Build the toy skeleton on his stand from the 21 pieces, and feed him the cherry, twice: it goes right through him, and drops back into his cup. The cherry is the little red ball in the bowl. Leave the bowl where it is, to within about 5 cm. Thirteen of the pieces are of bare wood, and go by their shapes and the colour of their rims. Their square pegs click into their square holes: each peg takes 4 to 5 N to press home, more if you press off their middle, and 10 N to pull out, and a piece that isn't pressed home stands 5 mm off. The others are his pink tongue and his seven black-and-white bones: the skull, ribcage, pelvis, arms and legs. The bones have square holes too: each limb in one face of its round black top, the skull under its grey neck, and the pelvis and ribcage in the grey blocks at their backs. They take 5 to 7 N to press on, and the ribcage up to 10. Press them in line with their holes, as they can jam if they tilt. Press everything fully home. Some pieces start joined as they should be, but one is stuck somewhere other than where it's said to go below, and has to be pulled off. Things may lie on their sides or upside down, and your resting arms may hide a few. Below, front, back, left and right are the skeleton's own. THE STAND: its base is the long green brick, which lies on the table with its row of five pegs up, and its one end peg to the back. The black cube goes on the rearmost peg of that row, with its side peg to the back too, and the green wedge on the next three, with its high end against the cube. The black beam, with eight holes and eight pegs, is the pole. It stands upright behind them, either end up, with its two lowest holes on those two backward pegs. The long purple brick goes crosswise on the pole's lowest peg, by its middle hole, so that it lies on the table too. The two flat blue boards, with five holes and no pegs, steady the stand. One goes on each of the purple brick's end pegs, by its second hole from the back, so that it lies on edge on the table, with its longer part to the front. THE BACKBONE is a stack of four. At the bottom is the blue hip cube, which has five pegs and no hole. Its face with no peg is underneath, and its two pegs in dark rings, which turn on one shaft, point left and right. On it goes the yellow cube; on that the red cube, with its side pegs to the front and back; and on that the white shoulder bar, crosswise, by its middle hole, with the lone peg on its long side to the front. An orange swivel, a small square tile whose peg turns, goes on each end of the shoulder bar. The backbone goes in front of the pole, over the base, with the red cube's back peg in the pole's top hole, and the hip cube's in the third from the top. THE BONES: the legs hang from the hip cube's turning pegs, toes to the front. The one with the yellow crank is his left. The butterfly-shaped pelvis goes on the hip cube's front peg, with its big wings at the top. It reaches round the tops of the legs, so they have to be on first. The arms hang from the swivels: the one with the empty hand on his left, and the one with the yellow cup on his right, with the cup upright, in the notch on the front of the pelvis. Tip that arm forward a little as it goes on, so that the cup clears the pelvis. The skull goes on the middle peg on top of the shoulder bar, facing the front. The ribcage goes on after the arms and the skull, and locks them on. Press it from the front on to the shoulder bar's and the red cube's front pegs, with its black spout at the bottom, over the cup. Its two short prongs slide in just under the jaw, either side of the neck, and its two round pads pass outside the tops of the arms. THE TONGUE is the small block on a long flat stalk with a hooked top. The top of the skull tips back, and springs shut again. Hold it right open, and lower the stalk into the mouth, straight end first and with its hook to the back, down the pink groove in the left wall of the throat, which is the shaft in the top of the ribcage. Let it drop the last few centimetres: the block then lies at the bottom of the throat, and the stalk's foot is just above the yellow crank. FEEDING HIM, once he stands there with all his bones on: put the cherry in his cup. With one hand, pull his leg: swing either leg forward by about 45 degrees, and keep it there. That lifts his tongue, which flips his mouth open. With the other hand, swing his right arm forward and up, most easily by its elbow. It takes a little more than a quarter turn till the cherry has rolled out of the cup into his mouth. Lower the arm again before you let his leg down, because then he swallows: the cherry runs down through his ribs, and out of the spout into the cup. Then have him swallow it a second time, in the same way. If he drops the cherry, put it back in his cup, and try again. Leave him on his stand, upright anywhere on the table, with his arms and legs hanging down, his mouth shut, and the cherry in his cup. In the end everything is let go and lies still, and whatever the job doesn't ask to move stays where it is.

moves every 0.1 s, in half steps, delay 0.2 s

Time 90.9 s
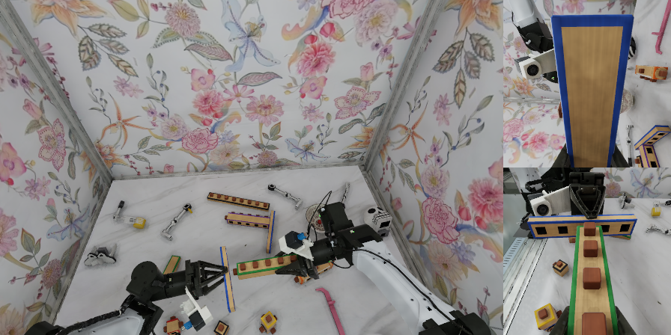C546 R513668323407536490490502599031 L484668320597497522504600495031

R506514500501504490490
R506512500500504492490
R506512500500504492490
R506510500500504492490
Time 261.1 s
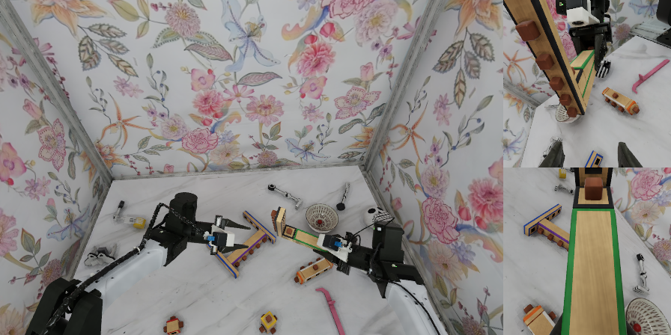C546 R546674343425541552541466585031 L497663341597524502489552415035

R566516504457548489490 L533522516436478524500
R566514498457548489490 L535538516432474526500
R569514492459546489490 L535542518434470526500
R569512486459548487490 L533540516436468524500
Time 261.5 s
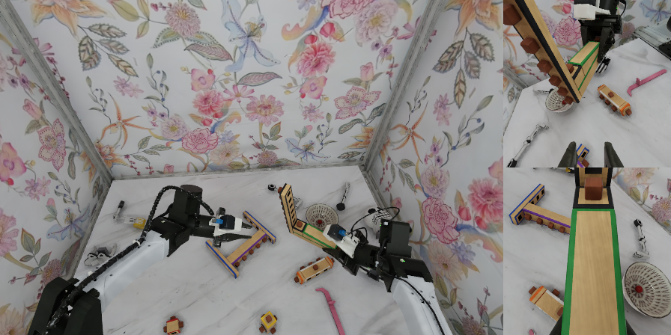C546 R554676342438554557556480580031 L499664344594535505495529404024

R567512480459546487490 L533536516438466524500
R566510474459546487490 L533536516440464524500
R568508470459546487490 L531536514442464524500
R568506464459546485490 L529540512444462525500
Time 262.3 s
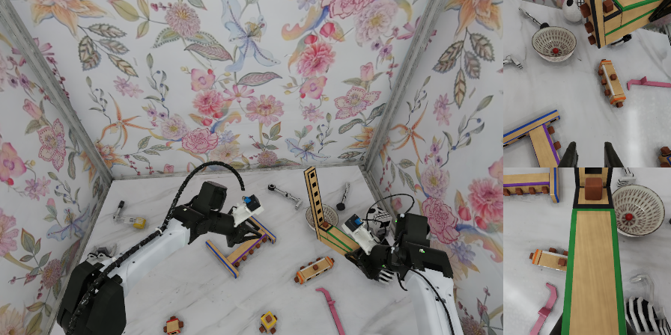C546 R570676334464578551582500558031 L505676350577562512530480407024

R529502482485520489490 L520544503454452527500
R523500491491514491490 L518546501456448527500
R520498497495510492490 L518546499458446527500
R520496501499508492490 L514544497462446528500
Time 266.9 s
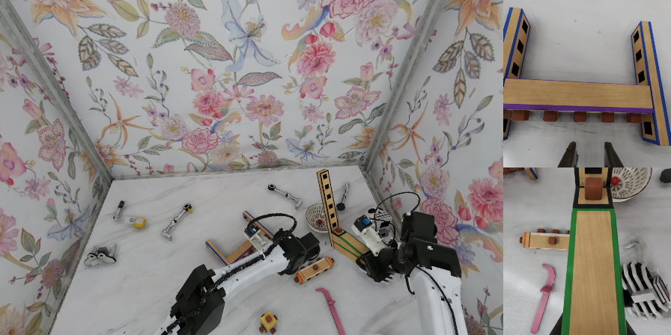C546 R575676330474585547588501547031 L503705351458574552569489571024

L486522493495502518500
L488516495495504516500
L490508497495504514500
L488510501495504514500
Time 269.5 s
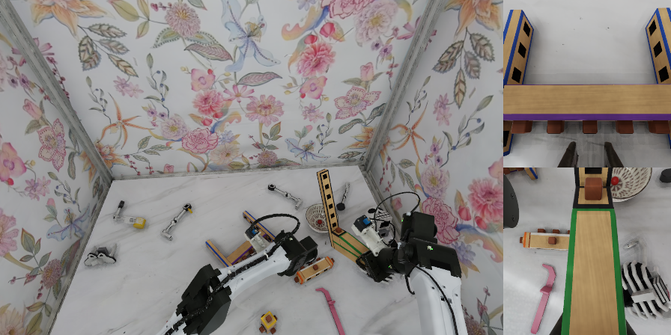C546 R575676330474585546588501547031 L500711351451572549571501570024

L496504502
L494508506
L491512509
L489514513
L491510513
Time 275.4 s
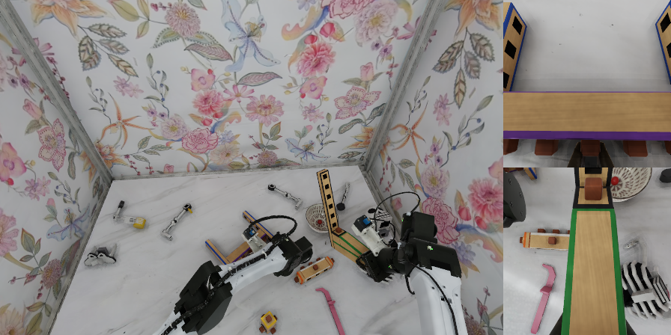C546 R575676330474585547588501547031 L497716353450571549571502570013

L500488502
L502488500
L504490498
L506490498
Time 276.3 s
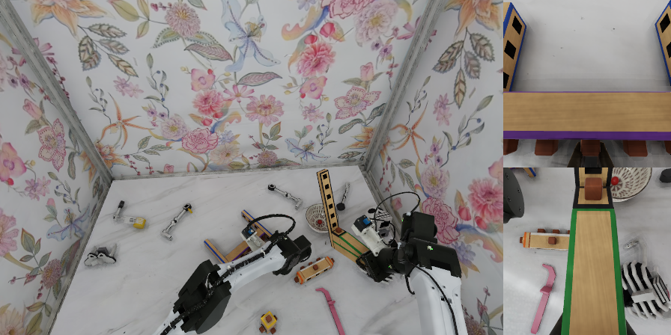C546 R575676330474585547588501547031 L496716354450571549571502570013

L502394500472538492490
L498416496464550492490
L500450496460558492490
L508484493460564492490
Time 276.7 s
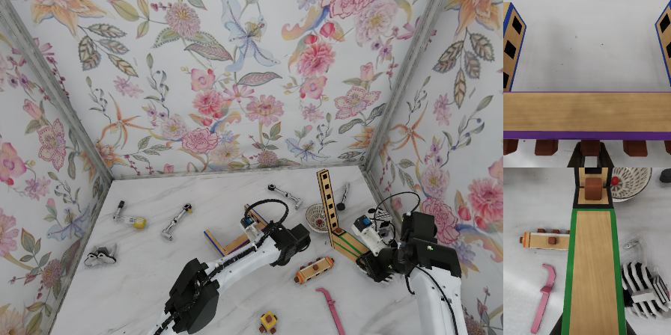C546 R575676330474585547588501547031 L495699354459578547580505560013

L518502493463570488490
L526502494469572484490
L534492498473574476490
L538484500482574471490
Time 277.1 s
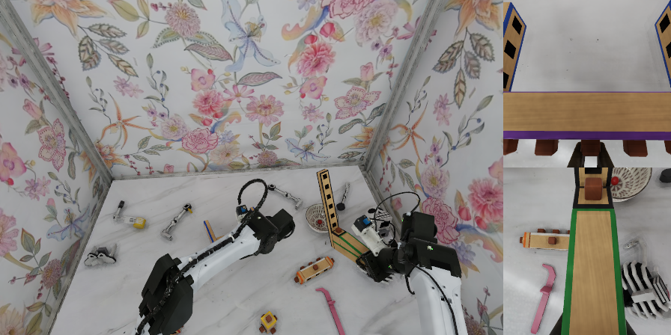C546 R575676330474585547588501547031 L490698351472588538593515533013

L538480500486576467490
R483498515505510512490 L538478498494576466490
R468496532511518523490 L542474501500578462490
R453494545516524535490 L546468503506578460490
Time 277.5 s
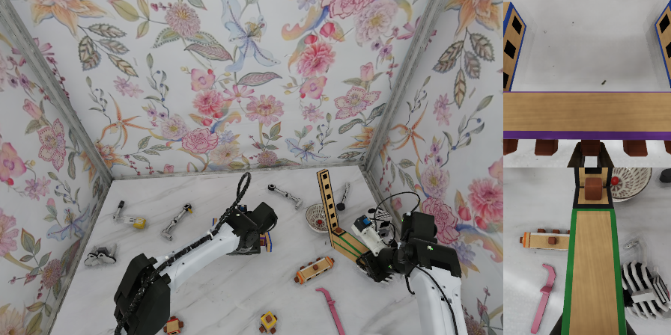C546 R575676331474584547589502545031 L488697348495595531600507496013

R439494550517526545490 L548462505513578457490
R433490546517526551490 L548456507521578455490
R431484548517524553490 L548450505525578455490
R429478544515522555490 L548442507533576454490
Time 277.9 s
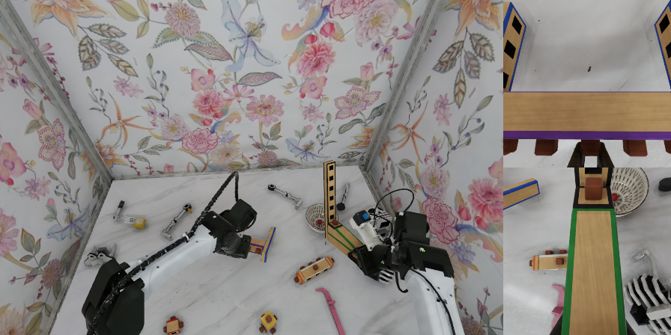C546 R569677335467578554593514535031 L486695346514595527595495468013

R429474542514520557490 L548436509539576452490
R428470534510516557490 L544432507545574453490
R426466529510512559490 L542428509549572453490
R424462523508508559490 L542422509555570453490
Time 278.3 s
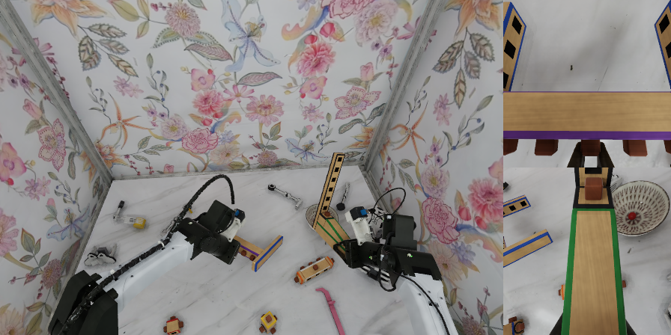C546 R558676340456567560590537525031 L483692343536590526579486440013

R423462517506506559490 L540418508561568454490
R423460511504502558490 L538416508565566456490
R424458505502500558490 L536412508569566456490
R426456499500498558490 L533410510575564459490
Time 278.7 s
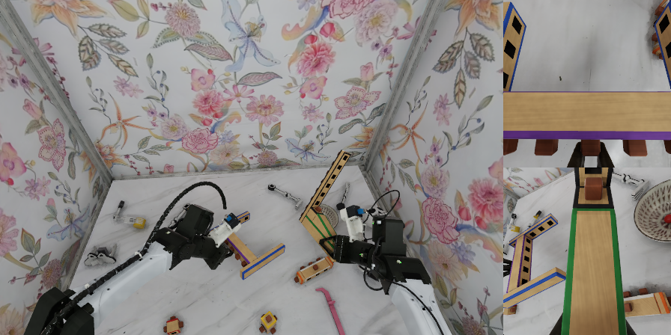C546 R546673341441553561575563518031 L481688341556577529556490418013

R426454493499494556490 L530408508577562459490
R429452486497492554490 L528408506581560461490
R431450482495488554490 L526406504582558463490
R434452474493486552490 L524406503586556465490
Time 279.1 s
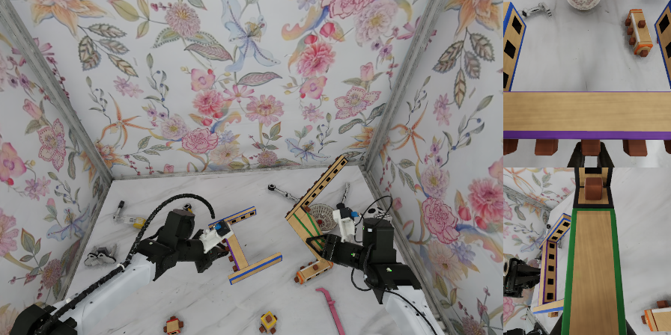C546 R536671339430542558558580513031 L478684341569564532539505408013

R436454468491484550490 L522406501588554467490
R436454460489480547490 L520408501590552470490
R439454454487478547490 L518410499592552472490
R443456450487476543490 L518414497594550474490
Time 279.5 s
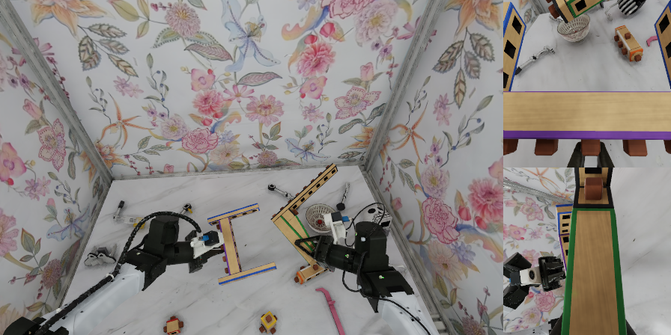C546 R527667334418530549537593505031 L476680341580548536523530408013

R447458445485476541490 L516416495594548476490
R452458439484474539490 L516420493596548478490
R456460435484472537490 L517422491595546480490
R460462431482470533490 L519432491595546484490
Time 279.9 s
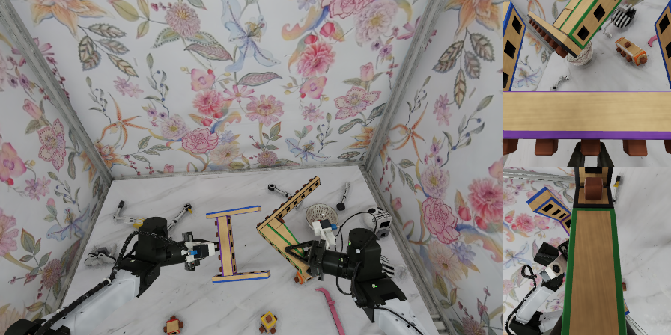C546 R518664326408519536517598493031 L475675342588531536512559420013

R464466430480468531490 L519446489593544486490
R472470432484472525490 L519456487587542487490
R478474438487474521490 L519462483583538489490
R487478457497484516490 L519464481571534490490
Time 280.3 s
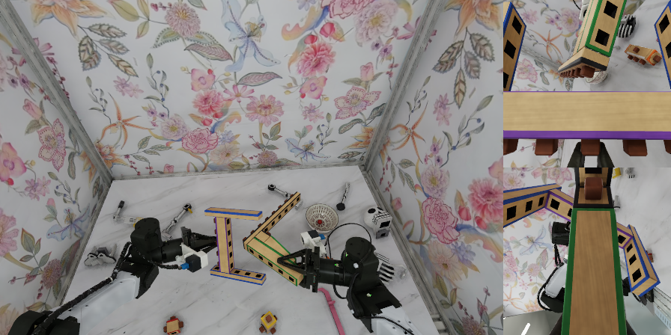C546 R512661315402509517505597475031 L476670343594513531505585448013

R494480476505492510490 L517468481561530492490
R497486488510498507490 L515472483545524493490
R498490494512500505490 L511480485530520494490
R498492496514500505490 L511484487520516495490
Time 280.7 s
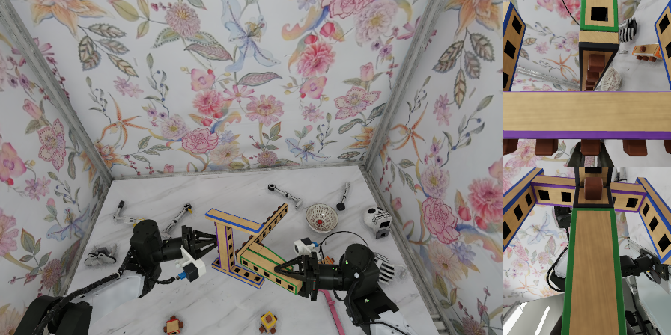C546 R511659311401506511502595470031 L477667342596506526503594467013

R498494496514500503490 L509488489514516495490
R498494496514502503490 L509492491512514497490
R498496498514502503490 L509492491510514497490
R498496498514502503490 L509494491510514497490
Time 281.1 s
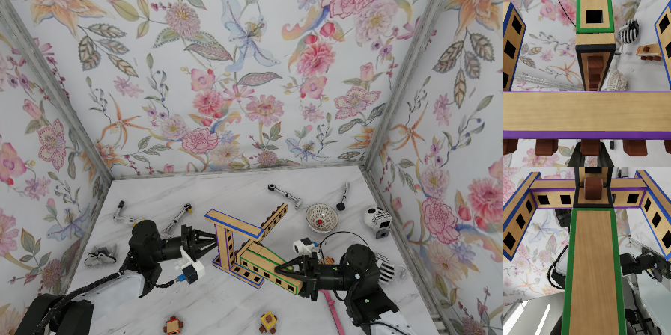C546 R511658311401505510502595470031 L477666342597504524503596472013

R498496498514502503490 L508494493508512497490
R498496498514502503490 L508494493508512497490
R498496498514502503490 L508494493508512497490
R498498498512504503490 L508494493508512497490
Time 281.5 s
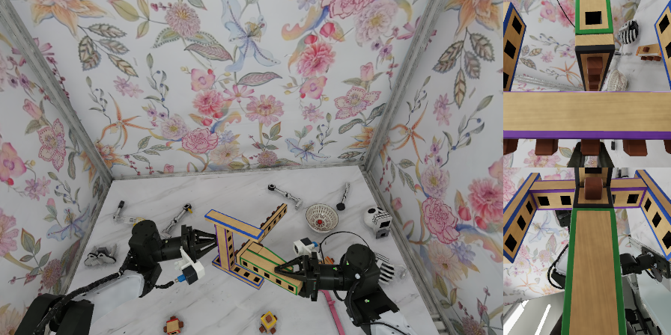C546 R511658311401505510502596471031 L477666342597504524503596472013

R500498500510504503490 L508494493508512497490
R500496504508504500490 L508494493508512497490
R500496506506504500490 L508492495508510497490
R500496506506504500490 L506488494508508497490
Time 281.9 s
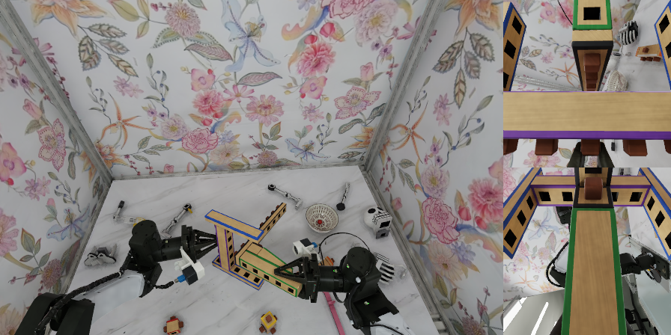C546 R511658310401504510501596473031 L478667341598503522503596473013

R500496506506504500490 L504486496506506496490
R500496506506504500490 L504488498504504496490
R500496506506504500490 L504490500
R500496506506504500490 L504492502
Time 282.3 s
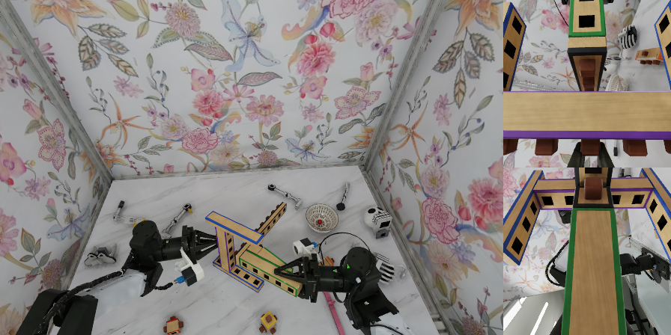C546 R511658310401504510501596473031 L478666341598502520503597475013

R500496504 L504494500
R500496502 L504494502
L504494500
L504494500
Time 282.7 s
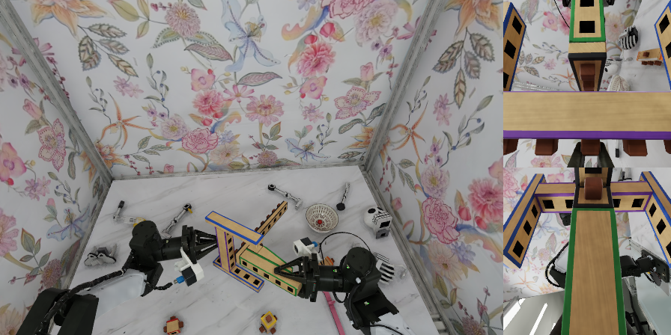C546 R511658311401504512501597475031 L478666341598501519504597476013

L504494502
L504494500
L504494500
L504494502
L504496502
L504494500
L504494500
L508492497
L512490495498502500490
L515488491
L515486491
L512486493
L508484495
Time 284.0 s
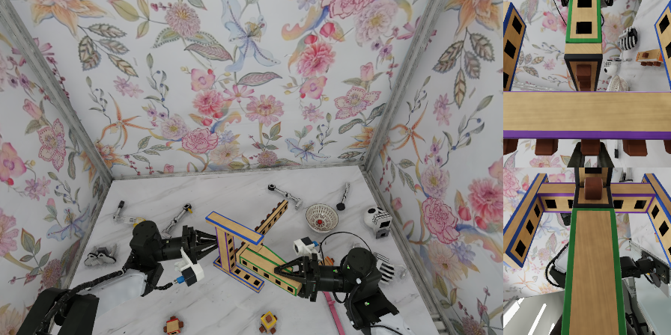C546 R511658311401504512501597476031 L479666340598502518503597475013

L506486498
L504488498
L504488498
L504488498
L504488498
L504488498
L504488498
L504492500
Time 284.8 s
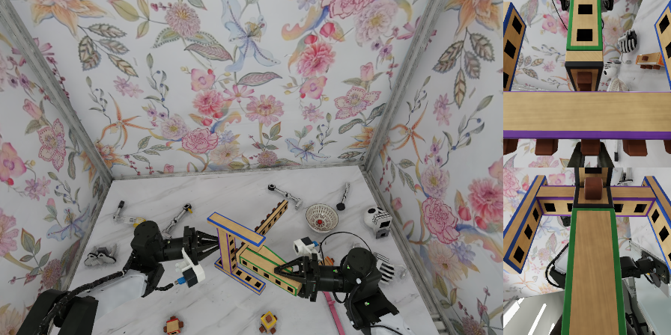C546 R511658311401504512501597476031 L479665339598502518503597475013

hold
hold
hold
hold
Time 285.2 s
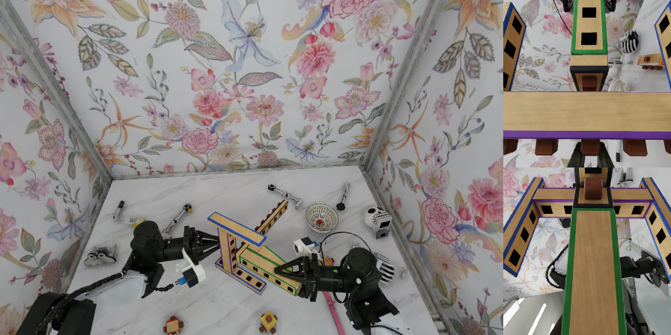C546 R511658311401504512501597476031 L480664339598502519503597475013

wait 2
L504496498
L506496496502500502490
L506496498
L502494500
L500494502
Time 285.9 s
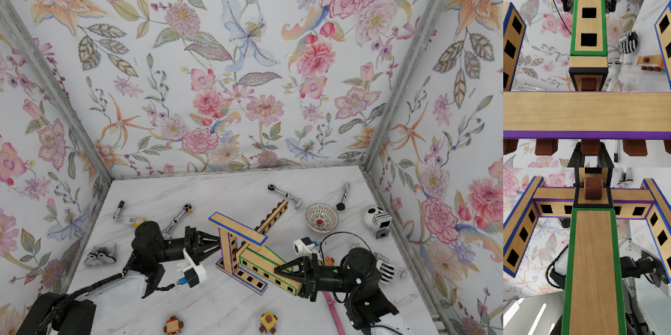C546 R511658311401504512501597476031 L481665338598503518503596473013

L500494502
L500492502508500500490
L500490502508500500490
L500490502508500500490
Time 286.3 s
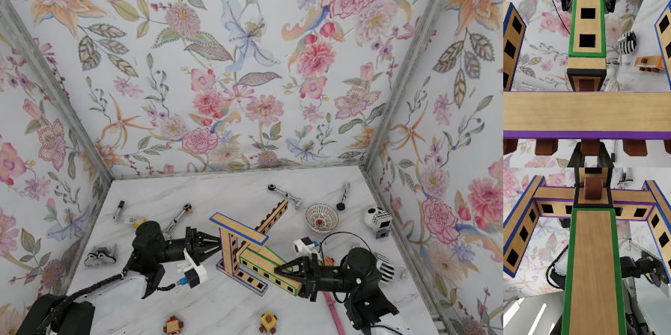C546 R511658311401504512501597476031 L481665339598503519502596472013

L500490502508500499490
L500490502508500499490
L500490502508502499490
L500490500508502499490
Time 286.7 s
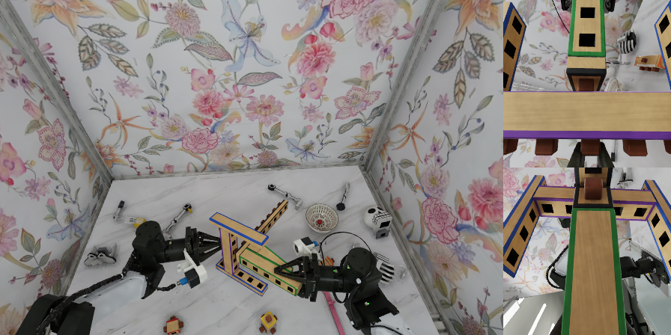C546 R511658311401504512501597476031 L481665339598503519502596472013

L500490502508500499490
L500490502508500499490
L500490502508500499490
L500490502508500499490
L500490502508500499490
L500490502508500499490
L500490500508502499490
L500490500508502499490
L500492500506500498490
L500492502506500500490
L500492502
L500492502
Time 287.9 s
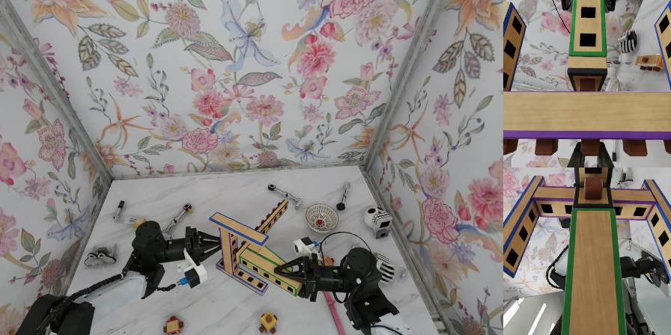C546 R511658311401503512501597476031 L481665339598503519502596473013

L500492502
L500492502
L500492502
L500494502
L500494500
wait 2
